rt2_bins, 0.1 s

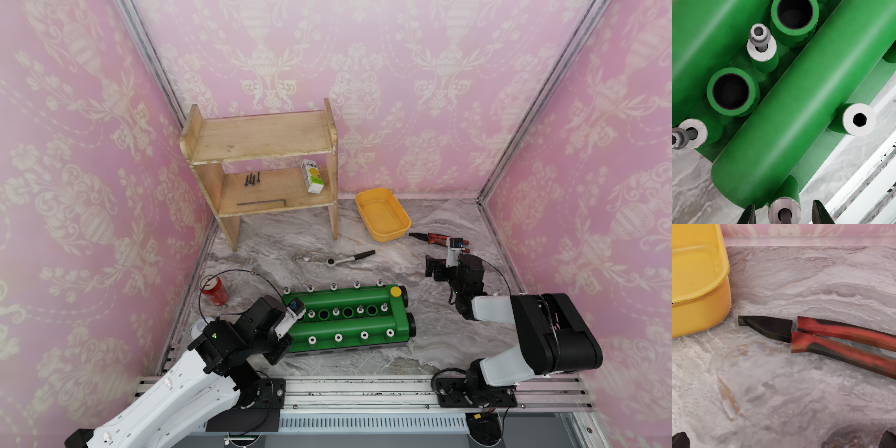R 380 -289 89, 90 3 -44, 2 -100 -2, 95. L 110 200 127, 32 -32 -89, -70 -72 0, 30. Camera -122 66 885, 63 0 -77, 0 -100 0

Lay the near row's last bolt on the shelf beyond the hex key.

0 128 128 128 128 128 128 0 128 128 128 128 128 129 175
